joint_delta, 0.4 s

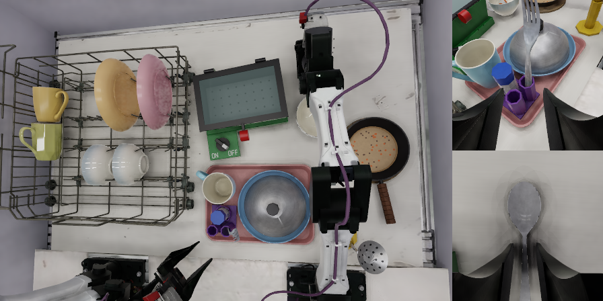R joints 2 143 115 -23 -1 -2, 600 -280 18, 62 5 -78, 7 -100 0, 26. L joints -94 67 12 47 -42 1, 94 -1 151, 62 -78 -11, -79 -61 -11, 45. Camera 288 -206 876, 8 19 -98, 0 -98 -19

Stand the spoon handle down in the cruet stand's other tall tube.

R500508505504500500474 L500500500500500500501
